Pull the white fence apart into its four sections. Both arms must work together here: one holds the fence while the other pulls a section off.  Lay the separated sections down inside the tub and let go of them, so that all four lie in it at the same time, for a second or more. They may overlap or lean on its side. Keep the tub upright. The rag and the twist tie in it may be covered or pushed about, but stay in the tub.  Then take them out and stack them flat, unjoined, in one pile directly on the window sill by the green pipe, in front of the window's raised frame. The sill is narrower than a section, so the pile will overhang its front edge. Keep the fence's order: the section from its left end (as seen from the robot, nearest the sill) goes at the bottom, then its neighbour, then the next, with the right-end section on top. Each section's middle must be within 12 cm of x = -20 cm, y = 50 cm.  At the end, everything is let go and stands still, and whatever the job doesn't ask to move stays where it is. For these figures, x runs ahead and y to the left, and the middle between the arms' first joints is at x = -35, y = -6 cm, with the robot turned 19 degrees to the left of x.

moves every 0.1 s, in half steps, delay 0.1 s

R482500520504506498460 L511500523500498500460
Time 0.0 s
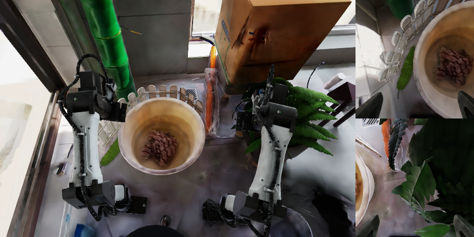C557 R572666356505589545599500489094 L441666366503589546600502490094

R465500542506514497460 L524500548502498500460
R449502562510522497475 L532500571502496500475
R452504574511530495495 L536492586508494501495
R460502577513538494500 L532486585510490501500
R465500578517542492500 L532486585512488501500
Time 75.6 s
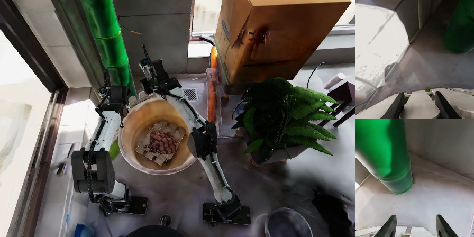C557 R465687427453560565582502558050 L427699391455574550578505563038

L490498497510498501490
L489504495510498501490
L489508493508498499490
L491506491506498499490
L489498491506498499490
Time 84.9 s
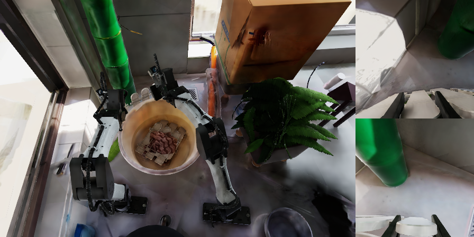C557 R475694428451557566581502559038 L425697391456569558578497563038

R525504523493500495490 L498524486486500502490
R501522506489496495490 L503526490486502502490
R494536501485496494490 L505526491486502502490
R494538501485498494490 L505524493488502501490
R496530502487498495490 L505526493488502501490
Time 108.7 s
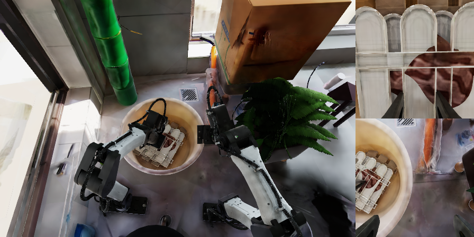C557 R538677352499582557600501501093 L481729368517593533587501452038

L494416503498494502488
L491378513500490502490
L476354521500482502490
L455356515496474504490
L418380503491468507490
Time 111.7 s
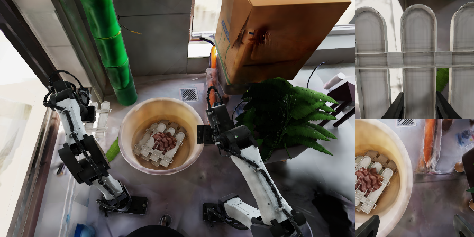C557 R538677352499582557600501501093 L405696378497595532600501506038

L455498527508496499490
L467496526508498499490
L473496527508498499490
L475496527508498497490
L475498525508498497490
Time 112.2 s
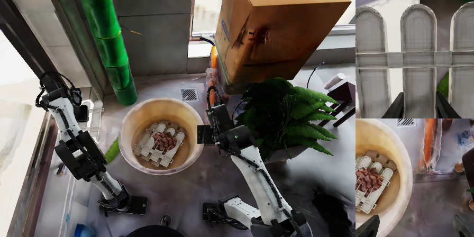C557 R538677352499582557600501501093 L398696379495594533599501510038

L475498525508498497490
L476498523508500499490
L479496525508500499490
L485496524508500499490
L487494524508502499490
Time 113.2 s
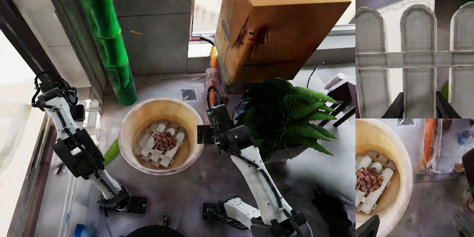C557 R538677352499582557600501501093 L394697380495594534599501512038

L496498519506502497490
L496498519506500497490
L496498519506500497490
L494498517
L494496515
L494496515
L494496515
L494496515
L494498515
L494498515
L494498515
L494498515
L494498515
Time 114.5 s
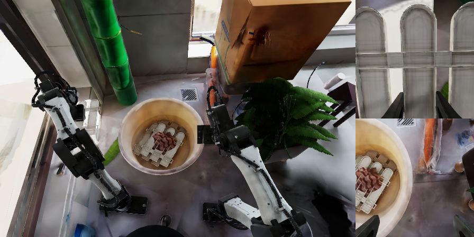C557 R538677352499582557600501501093 L394697380495594534599501512038

L495498513
L497498506
L498498504
hold
hold
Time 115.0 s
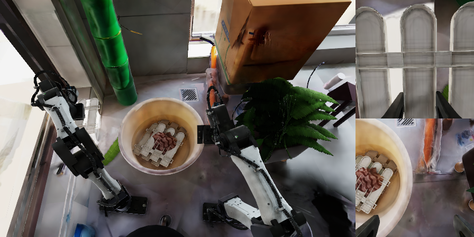C557 R538677352499582557600501501093 L393696382496593536599500512038

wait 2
L500510498
L502520498
L504528496
L505540491
L507538489
L505532491
L505522493
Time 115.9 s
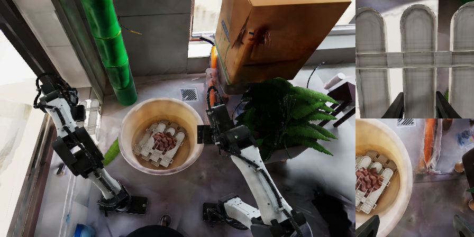C557 R538677352499582557600501501093 L392701383495593536599500512038

L507516491
L507512491498500498514
L509512489498500498508
L509512489496500498505
L509512487
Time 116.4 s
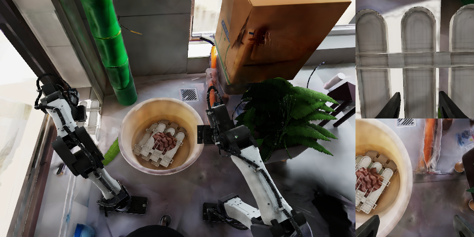C557 R538677352499582557600501501093 L392701383495593537599501512047

L510514485
L511514487
L511514487
L510500485
L511486487
L520466484496502496500
L530448482496504496500
L562462475494508497500
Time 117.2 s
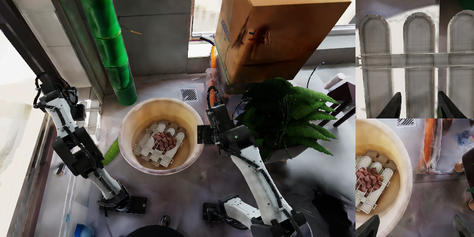C557 R538677352499582557600501501093 L392698384494592538599501512046

L589480468492512497500
L610490461492514497500
L616494457490514497500
L607498454490510497500
L601504454490508499500
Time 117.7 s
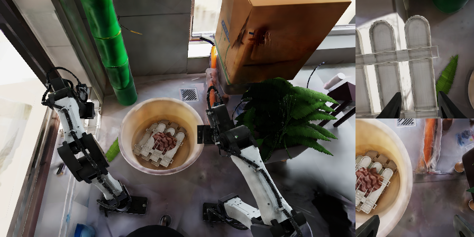C557 R538677352499582557600501501093 L406693383498592540600501502046

L599508453488508499500
L597508451488508501500
L593506451488506503500
L591510449488506503500
L589512450489506505500
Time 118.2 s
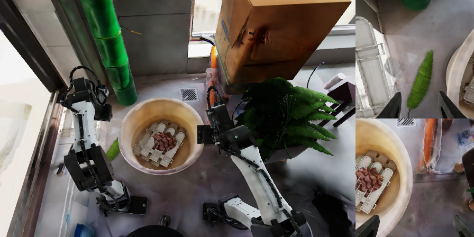C557 R538677352499582557600501501093 L426693380504592539600500491046

L585516448489506505500
L583520448489506505500
L579524451489504505500
L575526453491504507500
L571534456493504507500
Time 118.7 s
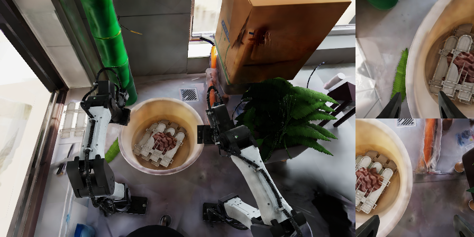C557 R538677352499582557600501501093 L446694376509593536598499479046

L566542458495506507500
L560544465497506508500
L557548471501506508500
L556552476503506508500
L554554476503506508500
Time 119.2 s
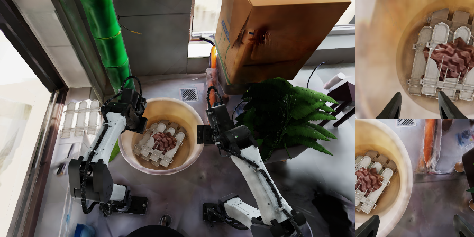C557 R538677352499582557600501501093 L463702370512595530595498469046

L552556480505506506500
L550558482505506506500
L547560485505506506500
L543558487505506507500
L535558490505504507500
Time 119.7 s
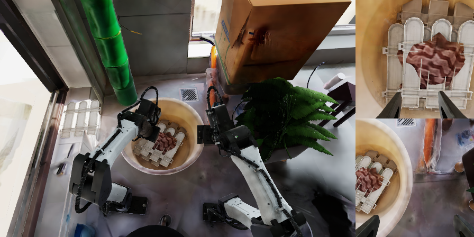C557 R538677352499582557600501501093 L477712366516594529591497459046

L527556489503502508500
L517548490503500508500
L511540493503500508500
L505536491501500508500
L501534490501498508500
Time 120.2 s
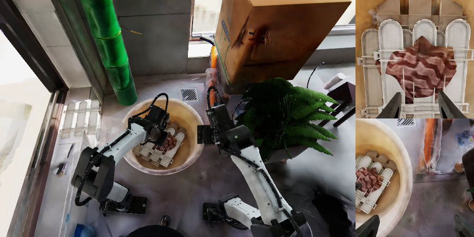C557 R538677352499582557600501501093 L484719365518594529589497454046

L499532488499498510500
L498532486499498510500
L498532486499500510500
L496532484499500510500
L492530485499498510500
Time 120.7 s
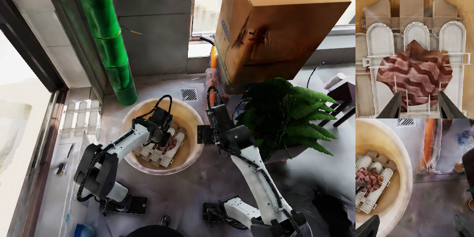C557 R538677352499582557600501501093 L488722365519594529588497452046

L488526485499496510500
L484524486499496510500
L482522486499496510500
L482522486499496510500
L482522484499496510500
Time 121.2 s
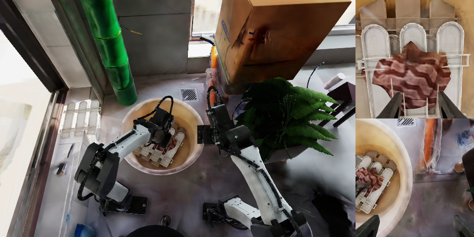C557 R538677352499582557600501501093 L489723365520594529587496452046

L482520486499496510500
L482520484499496512500
L482520486499496512500
L482520486499496510500
L480520486499496510500
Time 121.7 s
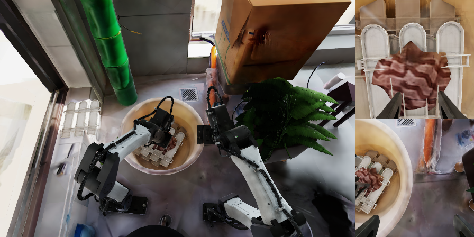C557 R538677352499582557600501501093 L489723365520594529587497452046

L480520486499496510500
L480520484497496510500
L480520484497496510500
L480520484497496510500
L480520484497496510500
L480520484497496510500
L483516488499496510500
L489508491501498506500
L496502496
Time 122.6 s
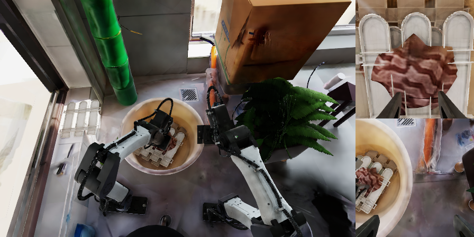C557 R538677352499582557600501501093 L487725364516594528588499453046

hold
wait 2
L498504498
L498510500
L498514500
L500510504
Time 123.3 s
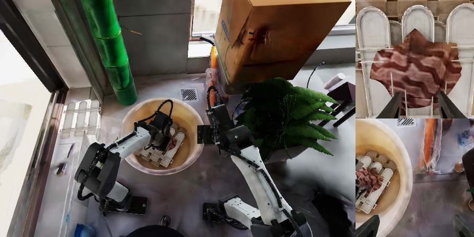C557 R538677352499582557600501501093 L486727363515595528588500453046

L500510504
L503514506
L500516504
L500520504
L500520504
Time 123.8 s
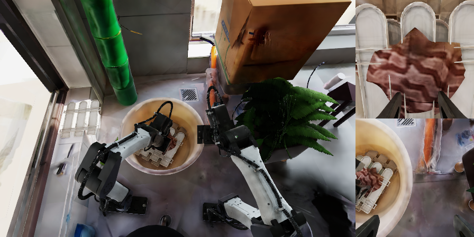C557 R538677352499582557600501501093 L486729363515594529588500453046

L502520504
L502520504
L500522502
L500524500
L500500500500500500500
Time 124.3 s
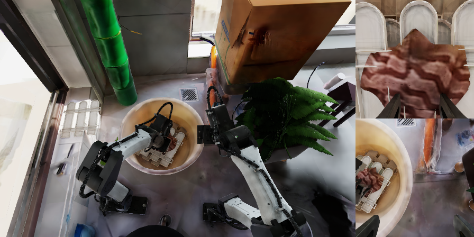C557 R538677352499582557600501501093 L486731364516594531588500453046

L500500500
hold
hold
L500504498500500500479
L500506498500500500479
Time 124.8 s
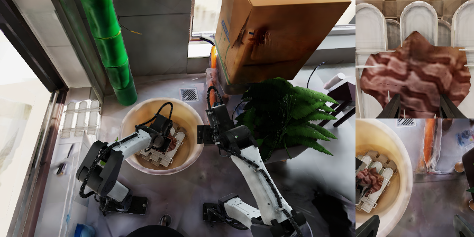C557 R538677352499582557600501501093 L486731365516594532589501453042

L502482498498500500487
L502460496498500498488
L488424503498496500488
L477390511498492502490
L460362523502486502490
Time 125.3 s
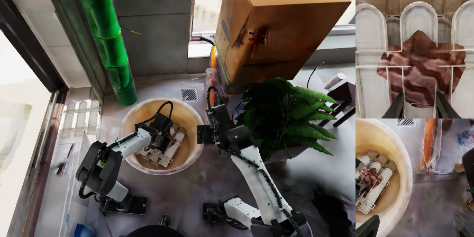C557 R538677352499582557600501501093 L486727364514594530589501454038

L442358525500480504490
L419370515495478509490
L408382506491478511490
L403408497491480509490
L404432491491486507490
